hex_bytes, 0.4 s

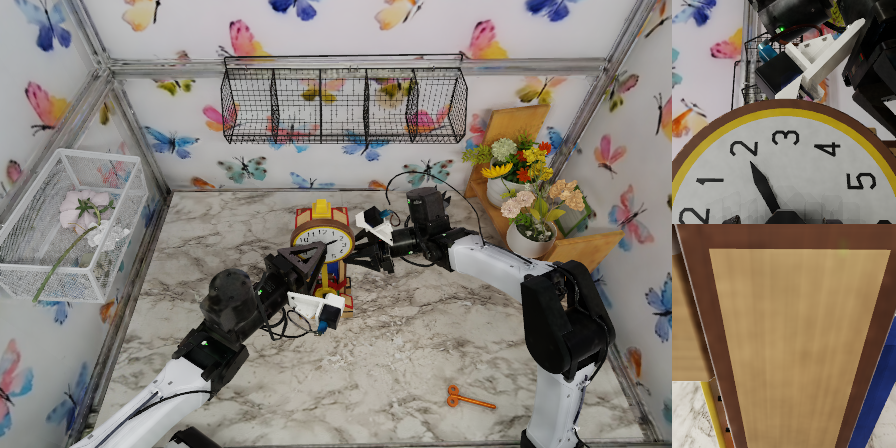R 24 672 494, -96 26 -4, -4 1 100, 31. L -30 561 412, 67 -1 74, 1 100 0, 32. Camera 867, 0 76 65, 100 0 0

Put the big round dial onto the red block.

800800800800800800D507F185B6B680A808814A6B
